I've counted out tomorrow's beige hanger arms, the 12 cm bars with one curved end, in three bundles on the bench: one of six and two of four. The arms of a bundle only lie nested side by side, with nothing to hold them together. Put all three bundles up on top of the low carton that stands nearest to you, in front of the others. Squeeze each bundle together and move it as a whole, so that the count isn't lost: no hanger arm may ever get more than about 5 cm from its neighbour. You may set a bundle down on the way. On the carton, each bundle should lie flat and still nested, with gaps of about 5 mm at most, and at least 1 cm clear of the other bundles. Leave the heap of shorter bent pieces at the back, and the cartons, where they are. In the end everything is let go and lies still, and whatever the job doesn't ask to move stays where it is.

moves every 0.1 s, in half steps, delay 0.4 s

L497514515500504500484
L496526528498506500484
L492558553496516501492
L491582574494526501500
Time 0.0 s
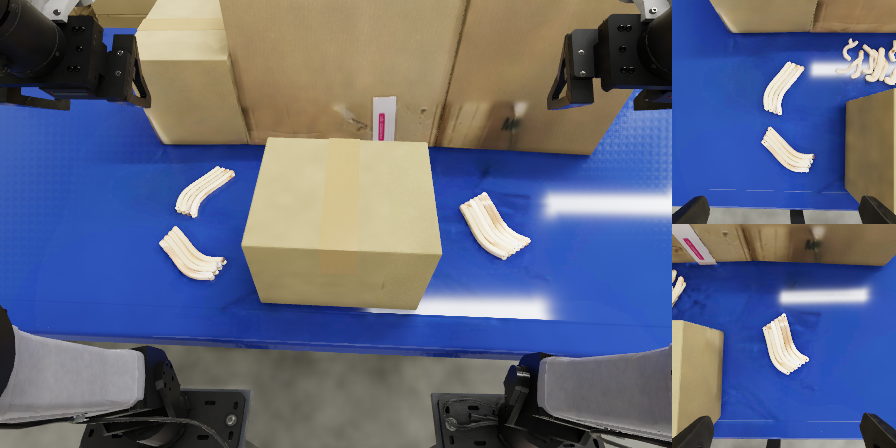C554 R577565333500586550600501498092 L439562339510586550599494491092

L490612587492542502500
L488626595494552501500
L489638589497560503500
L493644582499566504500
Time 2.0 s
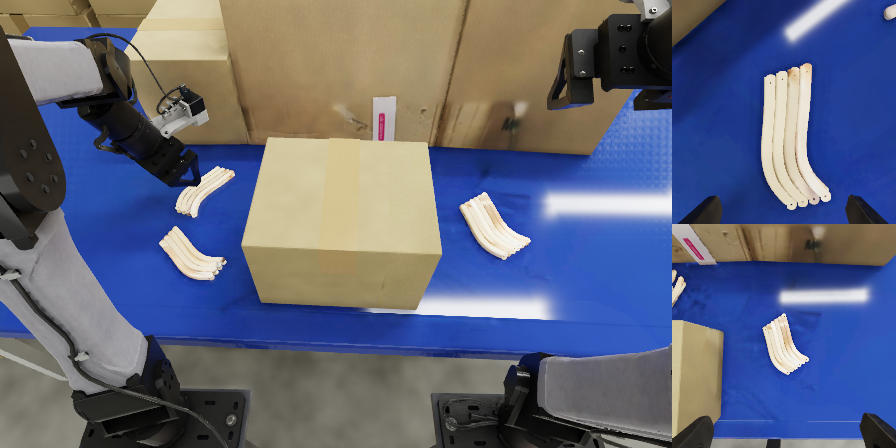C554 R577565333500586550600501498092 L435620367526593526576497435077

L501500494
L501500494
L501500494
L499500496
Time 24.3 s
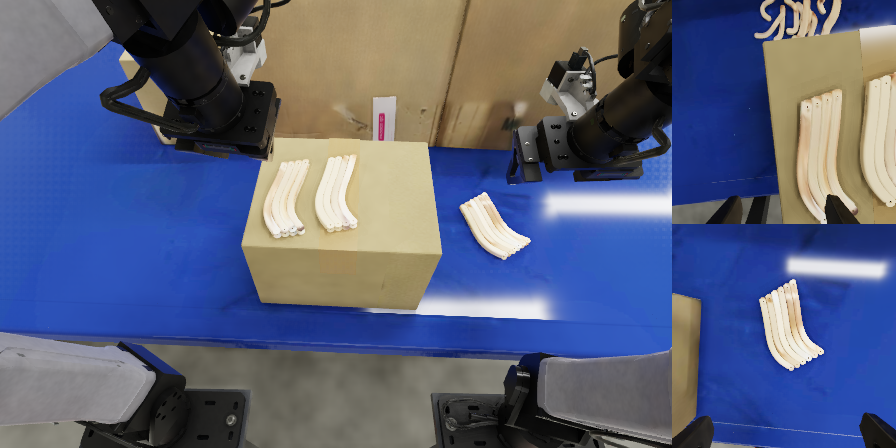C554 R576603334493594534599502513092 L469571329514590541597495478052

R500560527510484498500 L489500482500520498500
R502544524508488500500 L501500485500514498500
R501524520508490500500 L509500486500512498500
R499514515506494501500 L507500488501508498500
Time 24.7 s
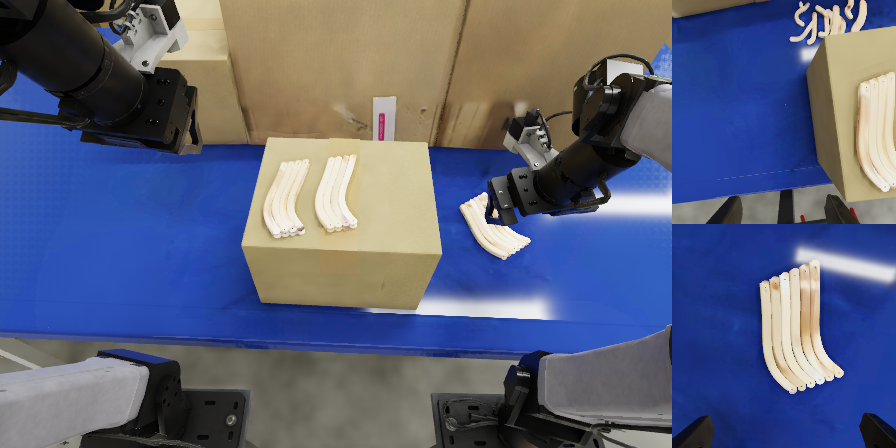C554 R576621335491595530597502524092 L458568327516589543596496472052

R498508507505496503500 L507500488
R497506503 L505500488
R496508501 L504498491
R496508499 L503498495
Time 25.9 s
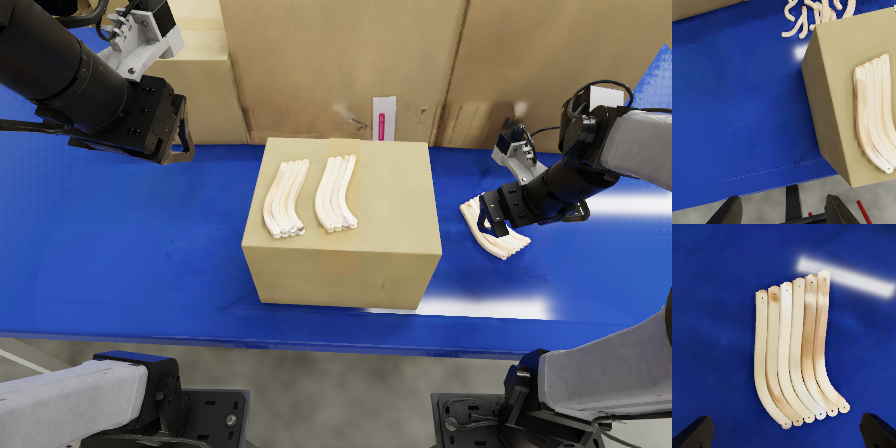C554 R576625338489594533596501528092 L458568325519589542594496467052

R494534536
R495540547
R495542540505500497500
R495542530505502497500
R496532517505502497500
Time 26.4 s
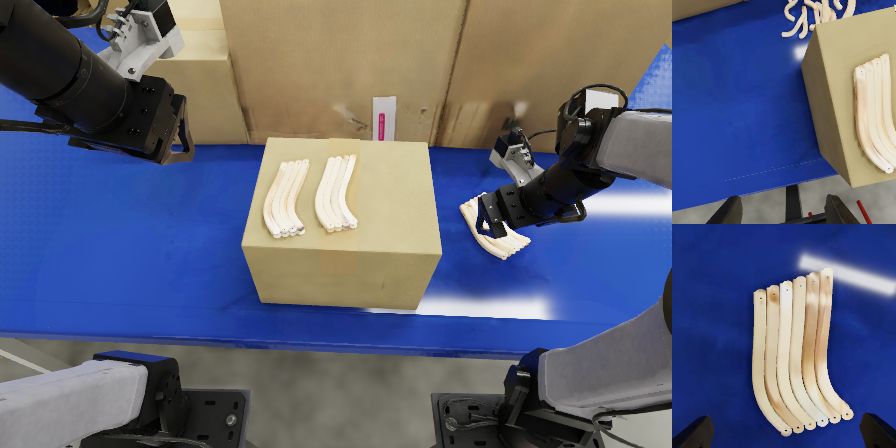C554 R576629339488594531596503528092 L458568325519589542594496467052

R497522513505502497500
R497514513505502497500
R497512511
R496508507
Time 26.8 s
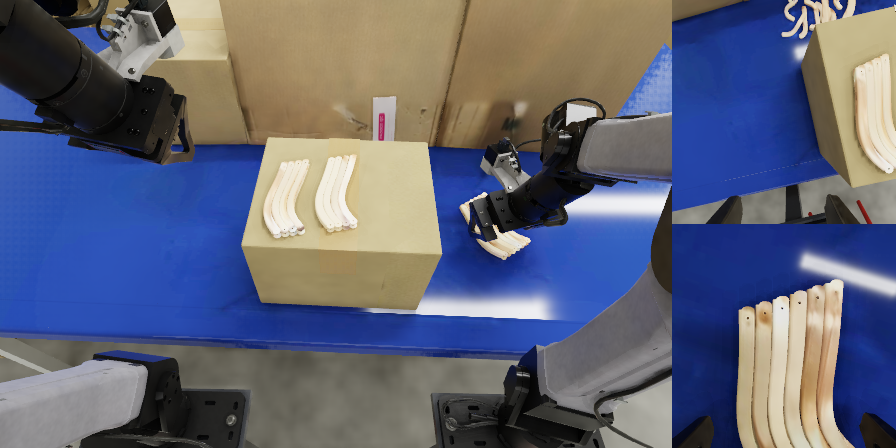C554 R576638343488594531596502530092 L458568325519589542594496467052

R495506505
R495502505
R495502503
R494502501
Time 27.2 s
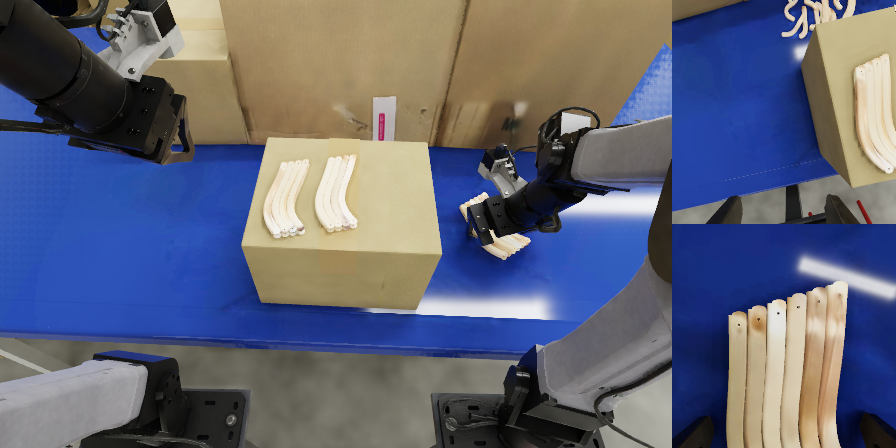C554 R576640343489594533596501529092 L458568325519589542594496467052

R494502501
R496502501
hold
hold
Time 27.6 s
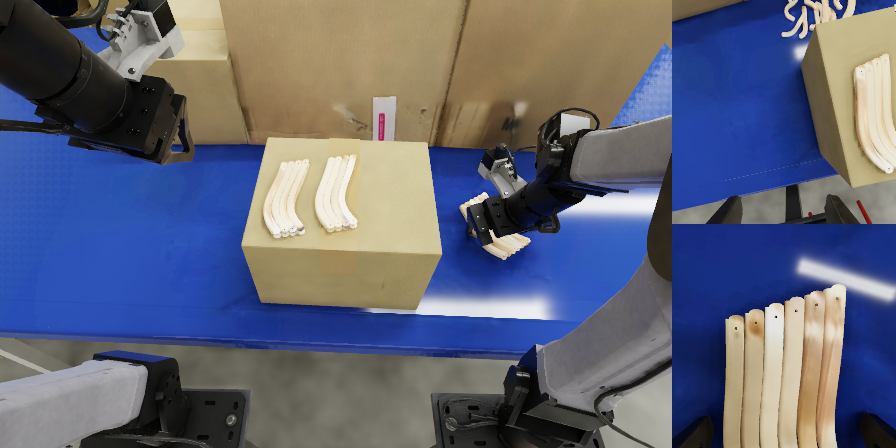C554 R576640344489594534595501530092 L458568325519589542594496467052

hold
hold
hold
R501500498498502500460
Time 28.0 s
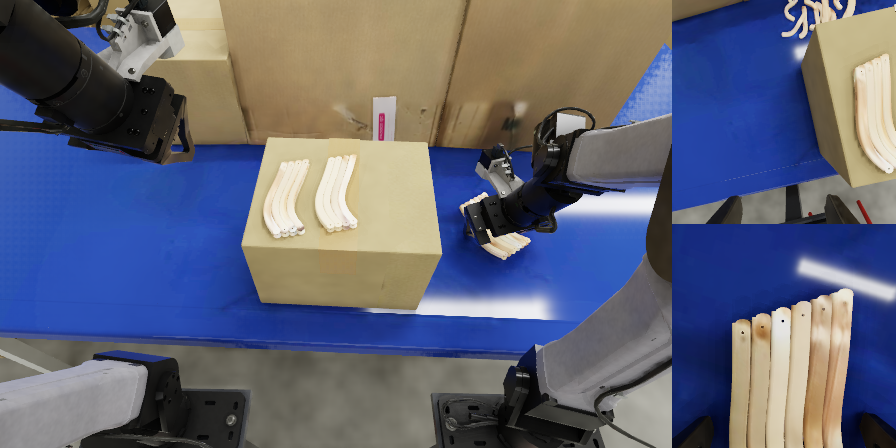C554 R575640344489594534596501529092 L458568325519589542594496467052

R500500498498500500460
R500500498498500500478
R499500496498500500493
R499500496498500500493
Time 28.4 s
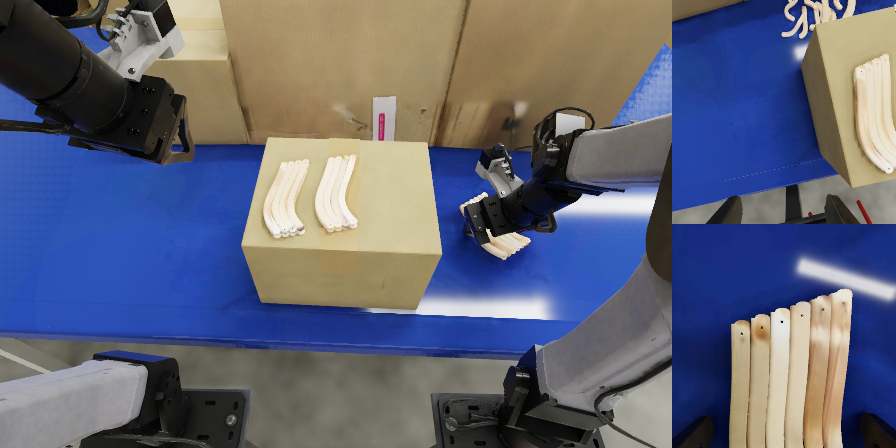C554 R575640344489594534596501529072 L458568325519589542594496467052

R499500496498500500493
hold
hold
hold
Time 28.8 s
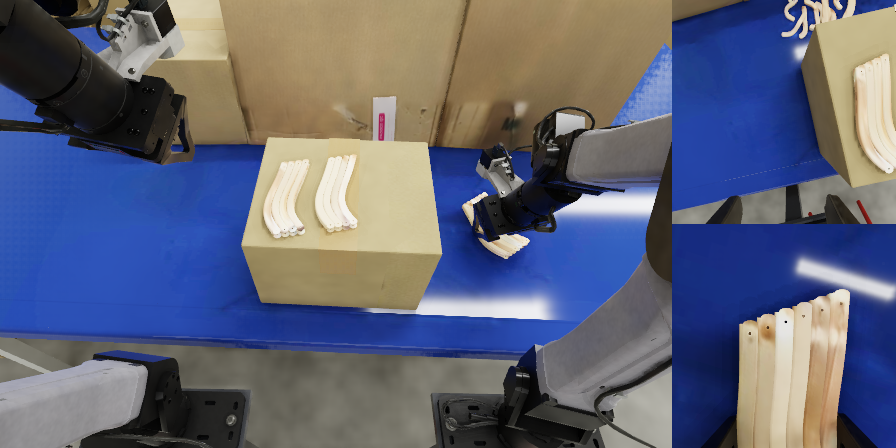C554 R575640345490594534596500528057 L458568325519589542594496467052

hold
R500482500500500500505
R500464500
R493428498500504500500
R490392500504506501500
R477350506516514500500
R466324504525520502500
R456318496528528504500
R452322489528534504500
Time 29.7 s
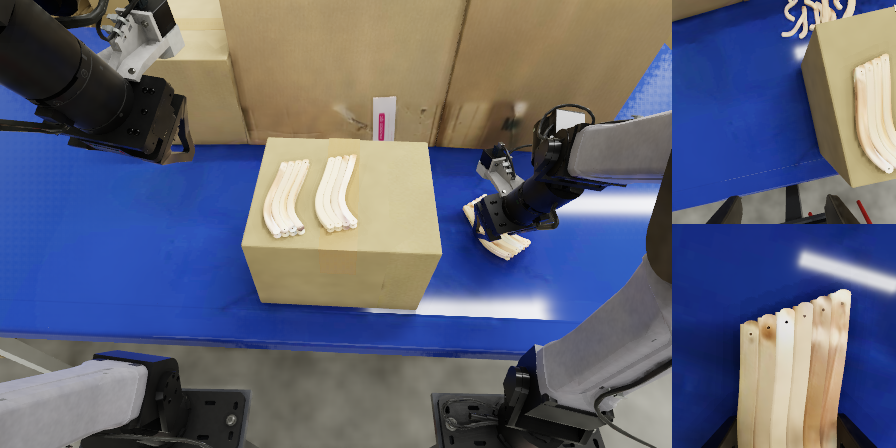C554 R574636342489595529596503527057 L458568325519589542594496467052

R442334483523540503500
R433342479519544504500
R415364473513546503500
R404384468511548502500
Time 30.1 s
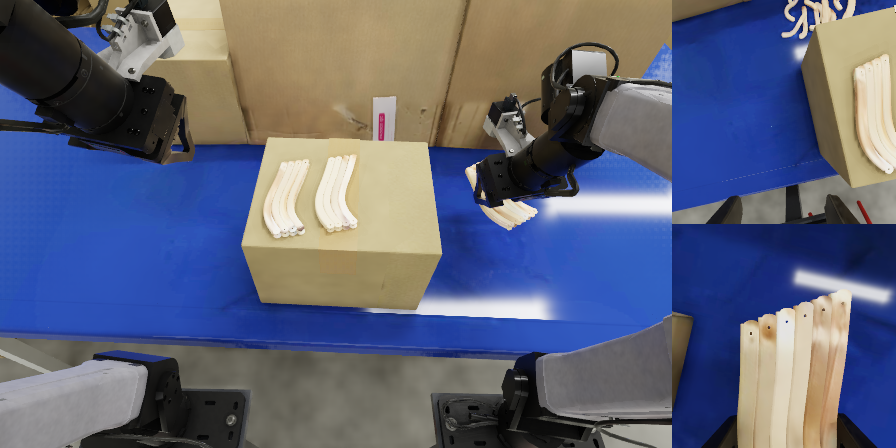C554 R567610344492590542598500519057 L458568325519588543594496467052

R398424461506548501500
R401458464504548499500
R417492473501546498500
R427500480504542499500
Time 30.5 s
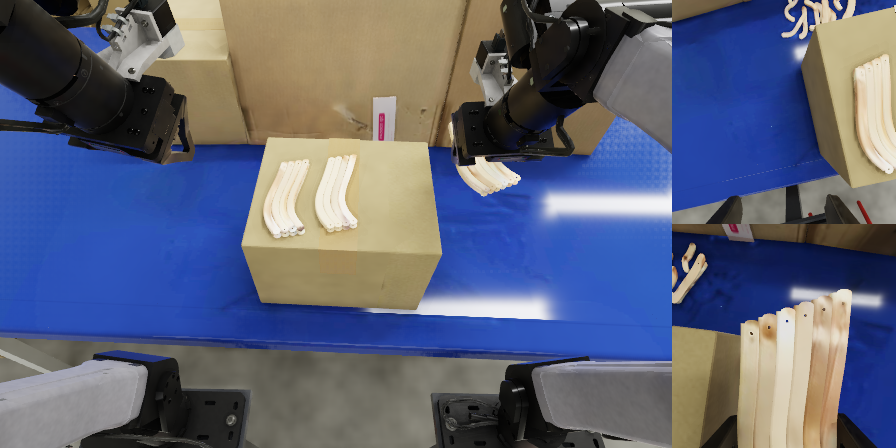C554 R548589341496587549600500507057 L458568325519588543594496467052

R454510490500536502500
R471516499495528503500
R491522506491520504500
R499526506491512506500
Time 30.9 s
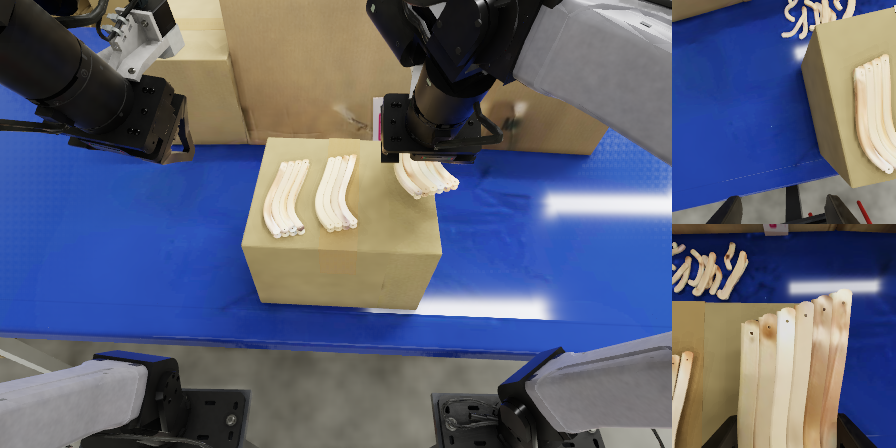C554 R527589334505589545600498493057 L458568325519588543594496467052

R499516504494506508500
R500514502494504508500
R505518503493504506500
R507522502493504504500
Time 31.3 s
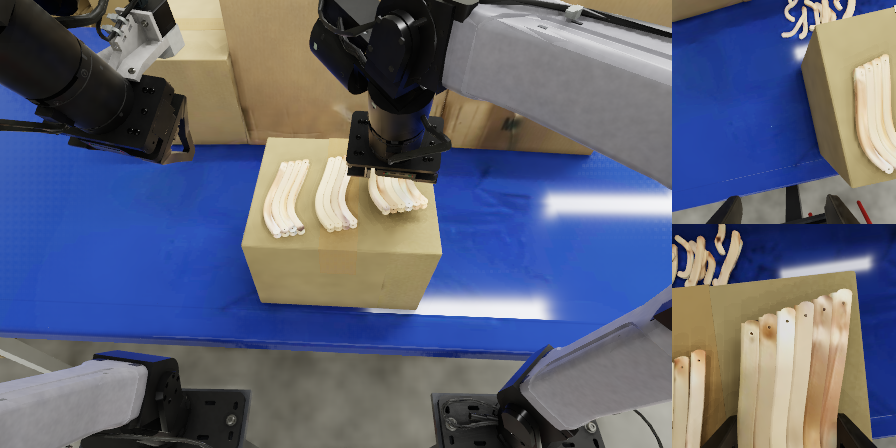C554 R523594333508592539599497485057 L458568325519588543594496467052

R505516503495504503500
R503510505
R504504507
R506502507
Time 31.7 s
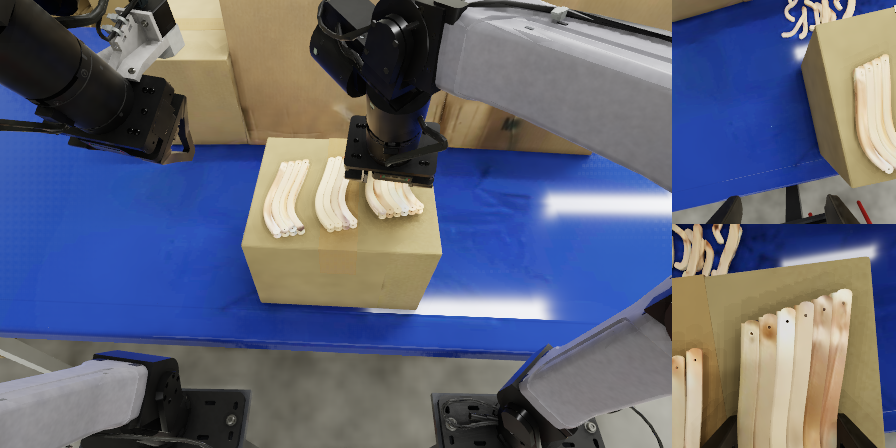C554 R523596333507593535599499484057 L458568325519588543594496467052

R506502507
R506502507
R504500507
R503500505
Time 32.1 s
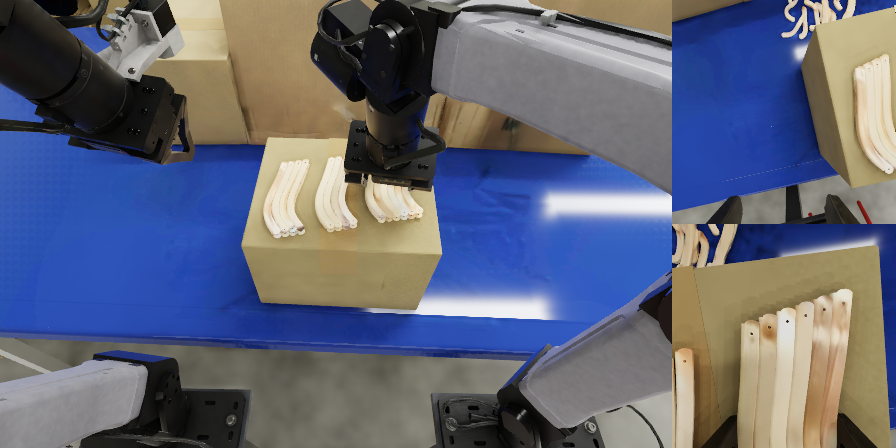C554 R523597332507594533599499484057 L458568325519588543594496467052

R503500505
R501500504
R501498504
R501498504
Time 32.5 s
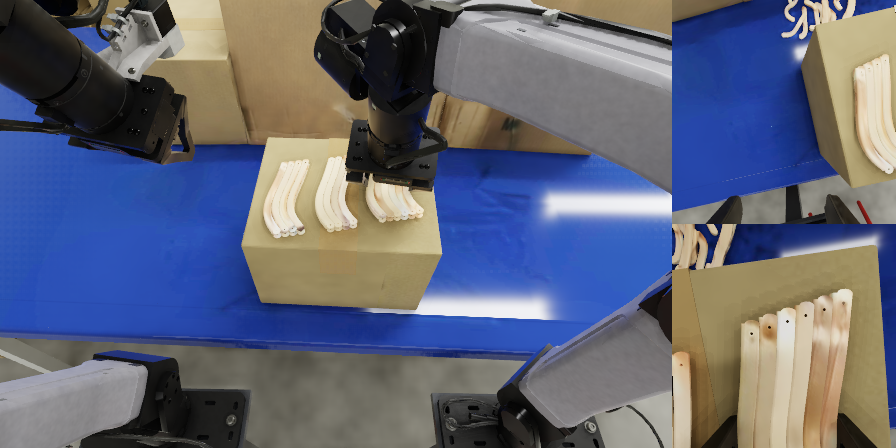C554 R523597333506594533599500483057 L458568325519588543594496467052

R501498504
R501498504502500501515
R501498504502500501515
R502498501502500500510
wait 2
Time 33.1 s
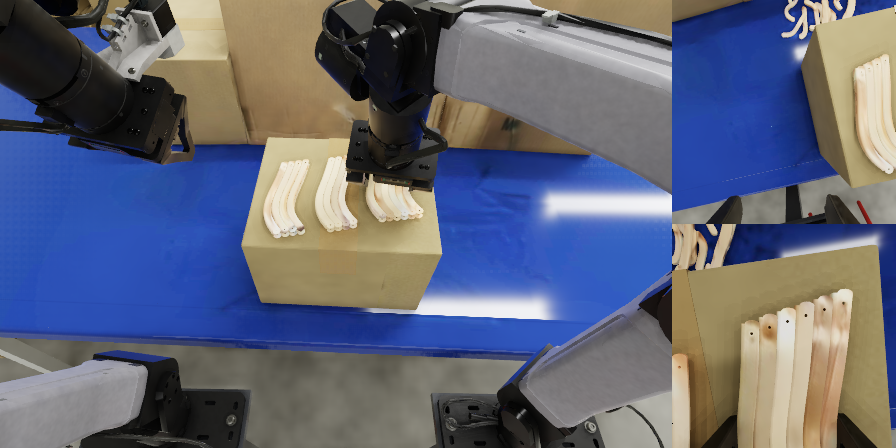C554 R523597333506594533599500483061 L458568325519588543594496467052

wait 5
R501478498
R502458500
R505422495504500499500
R506394490
R520402464505500497500
R533422439504500493500
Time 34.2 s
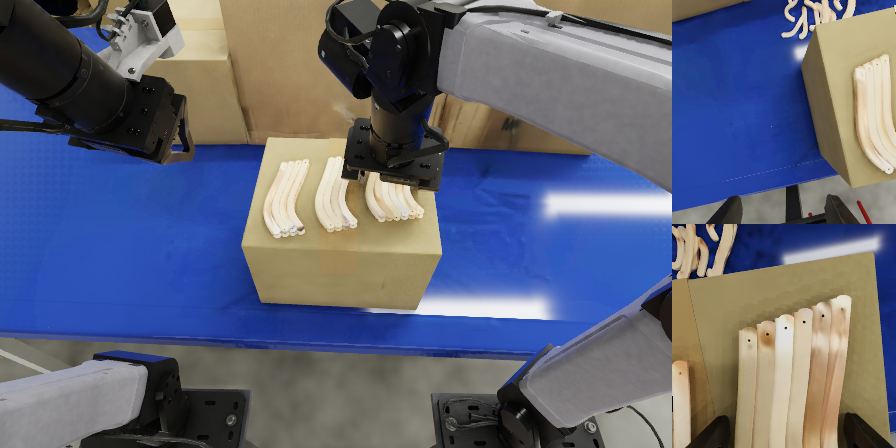C554 R524595334505594535598501482071 L458568325519588543594496467052

R538452429502500491500
R538456435
R529470458
R518486473
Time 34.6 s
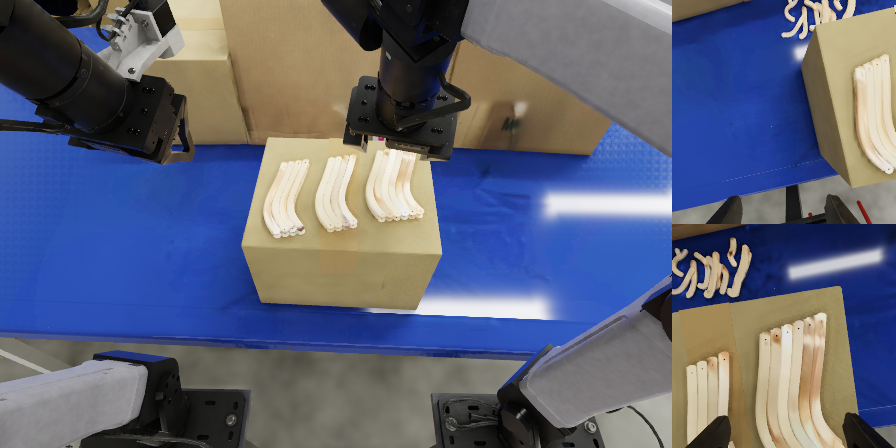C554 R525583332505592539599502483071 L458568325519588543594496467052

R508496484
R505496486
R503496487
R502496489
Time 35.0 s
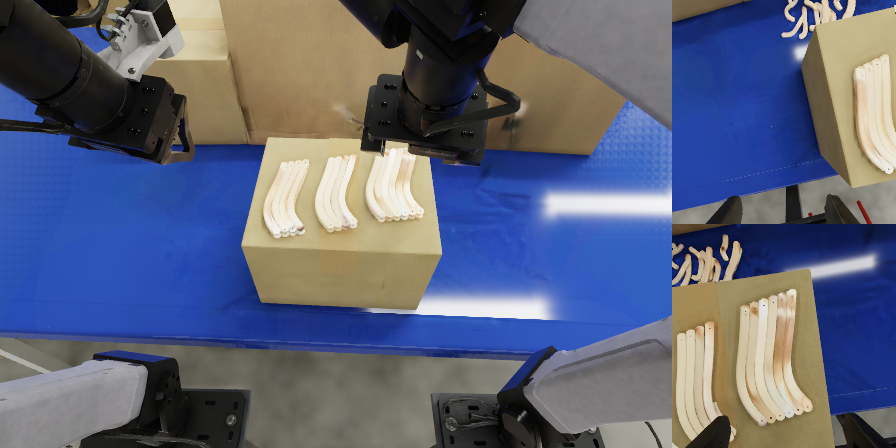C554 R529577326506591542599501483071 L458568325519588543594496467052

R501494494
R500494498
R500494500
R499492502
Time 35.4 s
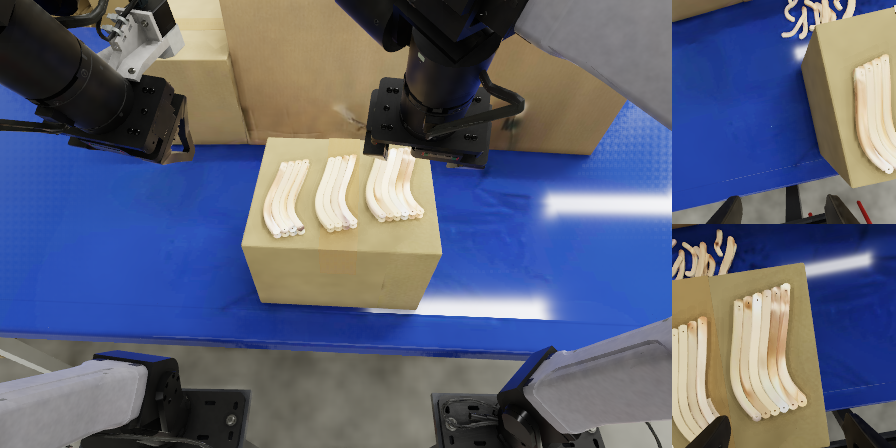C554 R529578325507591540598500483071 L458568325519588543594496467052

R499492502
R499494502
R499494502
R499496502
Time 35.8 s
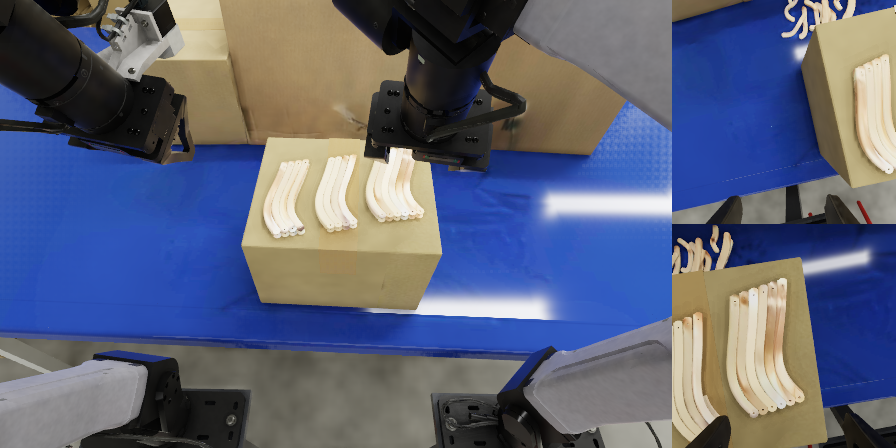C554 R529578324508592540598499482071 L458568325519588543594496467052

R499496502
hold
hold
hold
hold
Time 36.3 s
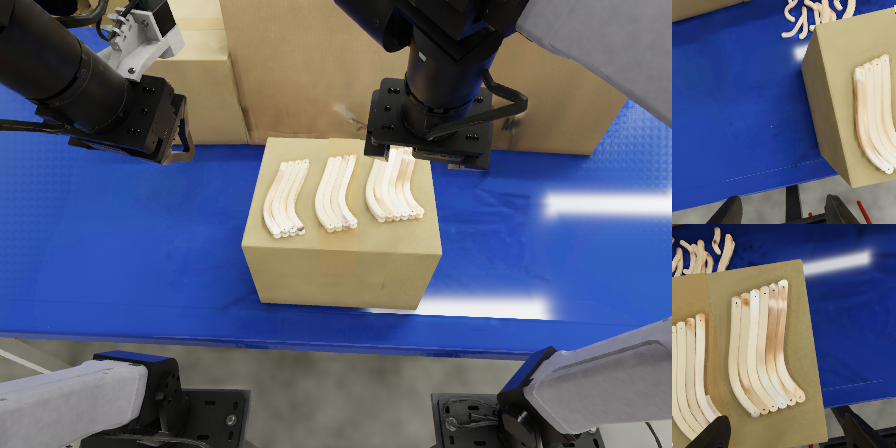C554 R529577324507591540598500482071 L458568325519588543594496467052

hold
hold
hold
hold
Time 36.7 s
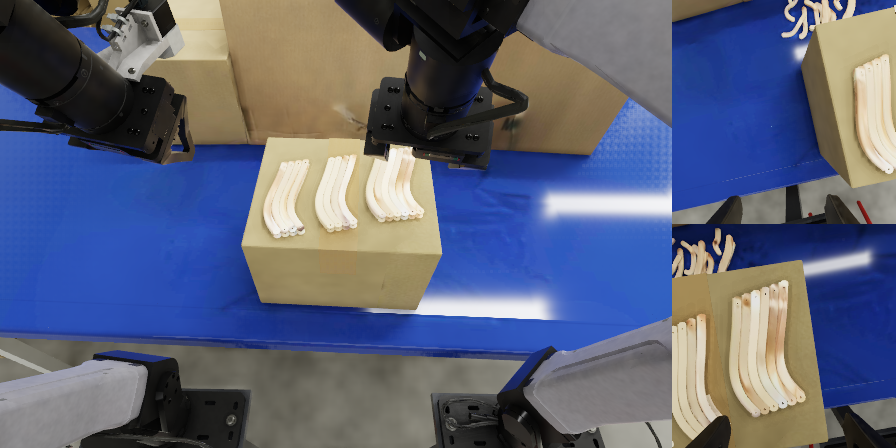C554 R529577324507591540598500482071 L458568325519588543594496467052

hold
hold
hold
hold
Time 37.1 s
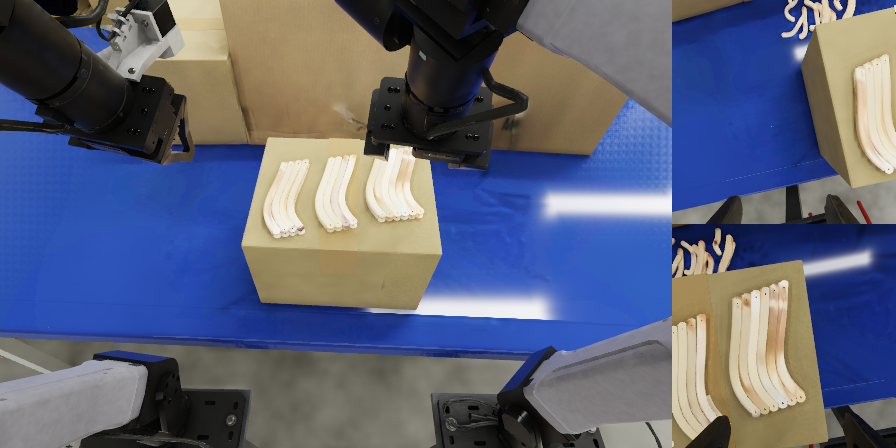C554 R529577324507591540598500482071 L458568325519588543594496467052

hold
hold
hold
hold
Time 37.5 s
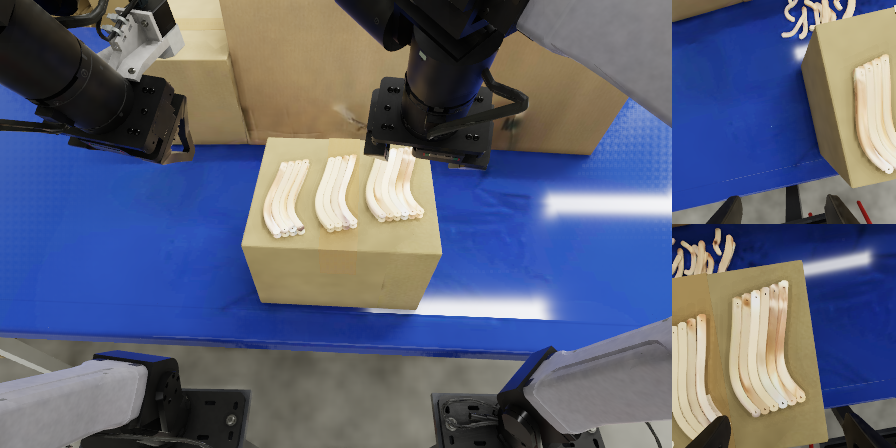C554 R529577324507591540598500482071 L458568325519588543594496467052

done
